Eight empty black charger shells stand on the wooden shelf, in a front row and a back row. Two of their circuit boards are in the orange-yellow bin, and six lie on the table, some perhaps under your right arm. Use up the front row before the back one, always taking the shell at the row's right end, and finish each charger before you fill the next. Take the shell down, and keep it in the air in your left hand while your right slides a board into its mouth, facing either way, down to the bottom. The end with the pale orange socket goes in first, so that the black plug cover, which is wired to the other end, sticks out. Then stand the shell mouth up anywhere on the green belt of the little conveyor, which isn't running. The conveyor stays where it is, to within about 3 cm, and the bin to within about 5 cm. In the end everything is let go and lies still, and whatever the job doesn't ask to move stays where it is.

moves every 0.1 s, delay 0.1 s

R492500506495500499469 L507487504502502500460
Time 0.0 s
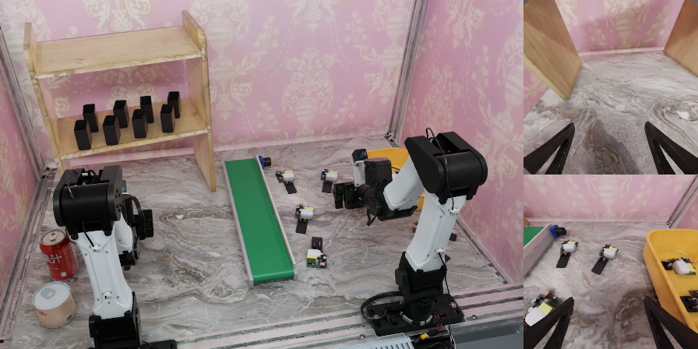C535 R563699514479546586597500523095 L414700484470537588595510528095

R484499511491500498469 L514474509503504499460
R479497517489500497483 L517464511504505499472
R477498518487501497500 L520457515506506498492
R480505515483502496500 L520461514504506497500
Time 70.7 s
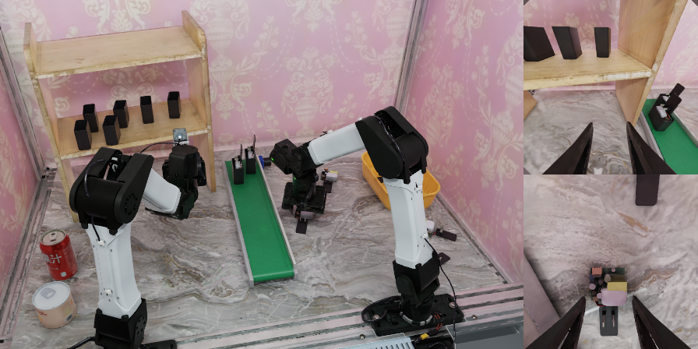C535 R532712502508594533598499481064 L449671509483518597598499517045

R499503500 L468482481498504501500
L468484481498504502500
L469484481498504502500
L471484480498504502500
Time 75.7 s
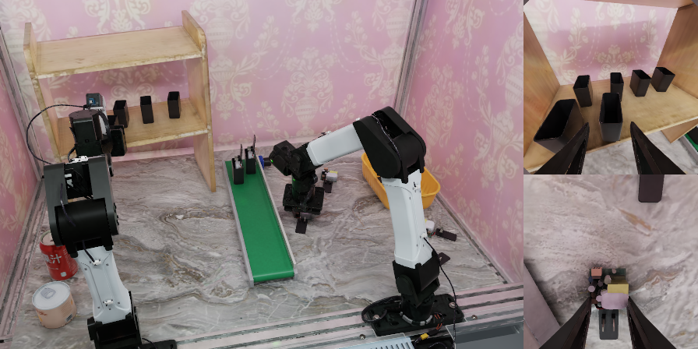C535 R531713502508594533598499481047 L408650509488518598599500512056

R501483499 L500506508
R501477499 L500506506
R500477500 L501506506
R498473502 L500506506
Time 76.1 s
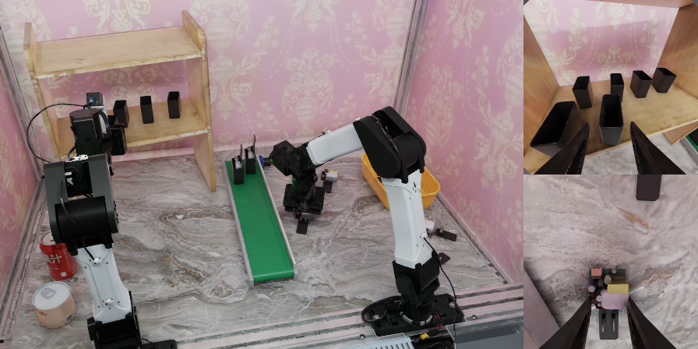C535 R533712500510595530598496481047 L408650509488518598599500512056

R496471504503500502500 L500507506
R496470505503500503500 L500506505
R496471505503500503500 L500503503
R496472504503500503500
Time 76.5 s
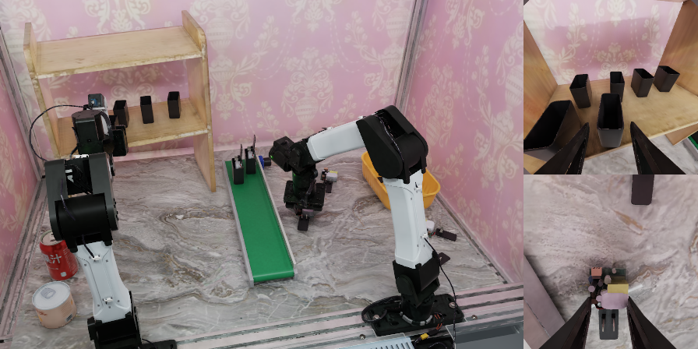C535 R532709501510595530598496481047 L408652511487519597599500513056

R497473504503500502500
R497473503503500502500
R497475504503500503500
R497478504503500503500
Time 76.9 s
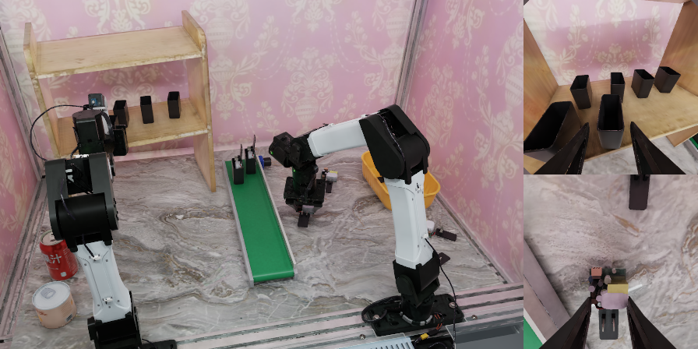C535 R533706501510595530598496481047 L408651511487518597599501513056

R496481504503500503500
R496482504503500503500
R496482505503500503500
R496482505503500503500
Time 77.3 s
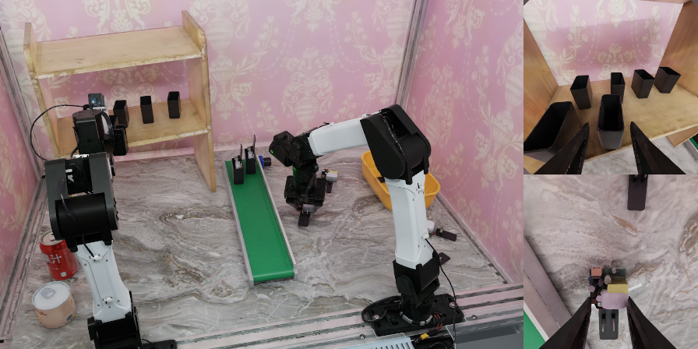C535 R533705500510595530598496481047 L408651511487518597599501513056

R496484505503500503500
R498489503
R500497501
R501501499
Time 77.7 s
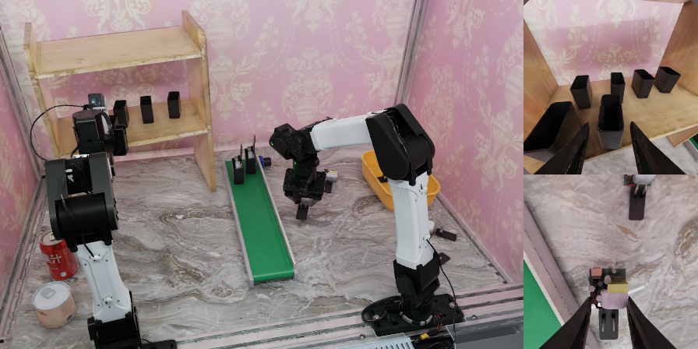C535 R531701502507594533598499481047 L408651511487518597599501513056

R501502499
hold
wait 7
R495495493497493501500 L500501500499501500494
R489489486494485502500 L500501500499501500494
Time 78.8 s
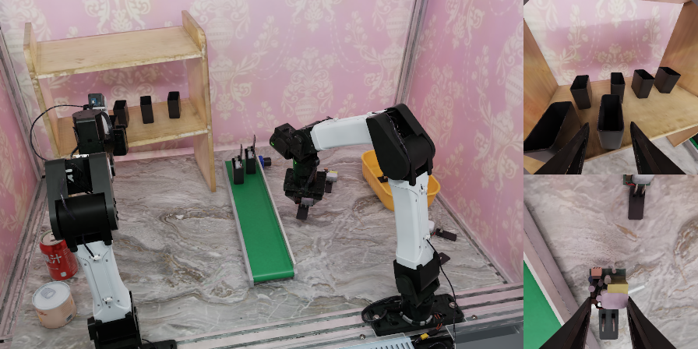C535 R531701501507594532598499481047 L408651511487518597599500513054

R485483480492479503500 L500501499500500500488
R482477477491475504500 L500501499500500500488
R480473476491473505500 L500501499500500500488
R479474473490472504500 L500501499500500500488
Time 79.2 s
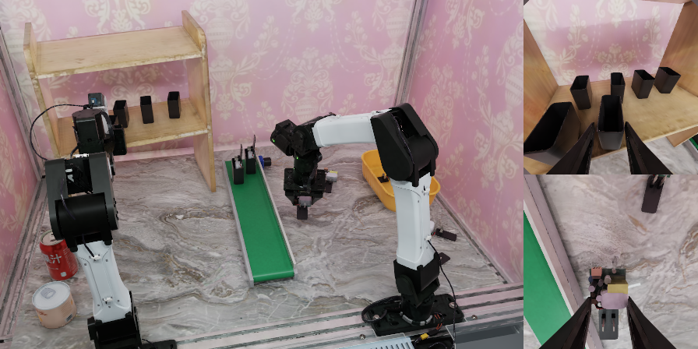C535 R528696497498597525600502500047 L408651511487518597599500513037

R480476471490472504500 L500501499500500500488
R481478470489471504500 L500501499500500500488
R482477469489471504500 L499501499500500500488
R482476470489471504500 L500501499500500500494
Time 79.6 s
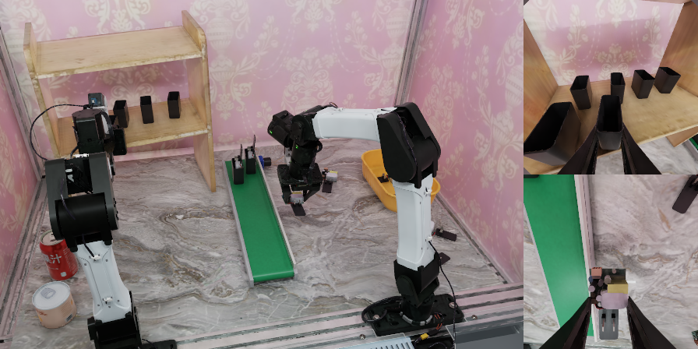C535 R523690490490599514597507524047 L408651511487518597599500513028

R482476469489471504500 L500501499500500500494
R482478468488471504500 L501501499500500500494
R483482467487471503500 L501495487500500500504
R484485467487471502500 L503490474
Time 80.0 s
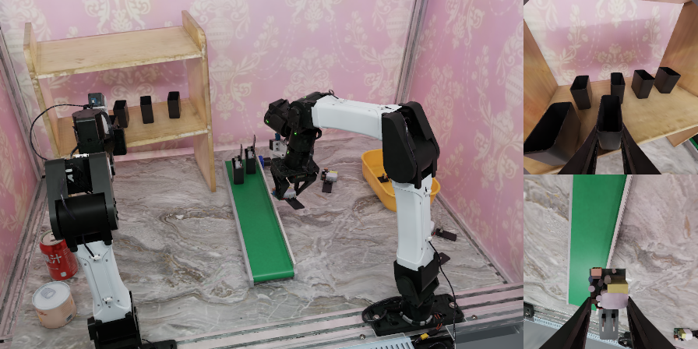C535 R518680484482598504587514548047 L408651511487518597599500513028

R484490469486473501500 L507490462501503503500
R485493470487475501500 L509491456502507506500
R485496475489482500500 L516498461504511511500
R485499479491487500500 L526505468505515516500
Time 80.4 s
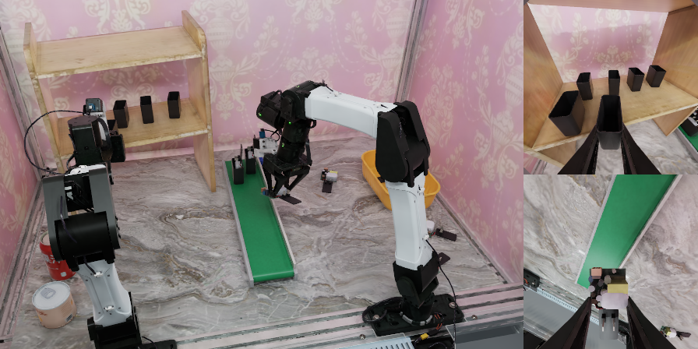C535 R513676478480598492574521564047 L410649498490516598599503510028

R486502484493492499500 L537510481507518519500
R486505489494495499500 L542507490509520521500
R487506492495497499500 L545503495512520522500
R488507494496498499500 L547500497513521523500
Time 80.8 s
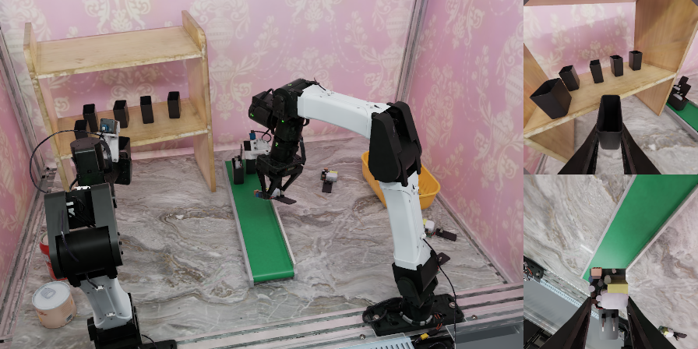C535 R509675476481597488570522568047 L421657493505514599598518493028

R488507495496498499500 L546502497513520523500
R489507496496499499500 L544504497513519523500
R488508498496499499500 L544507497513519523500
R489509497496499499500 L544508496513519522500
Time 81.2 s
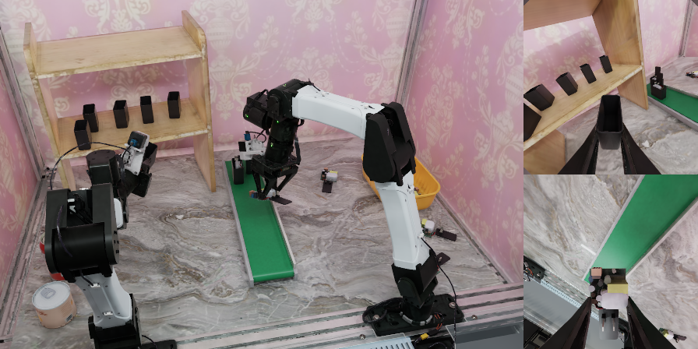C535 R507676477481597488569522568047 L435662492522509597590537476028

R491508496496499499500 L544508496513519522500
R493507495496500499500 L544508496513519522500
R495505494496500499500 L543509495513519522500
R495505494496500499500 L543511495512519522500
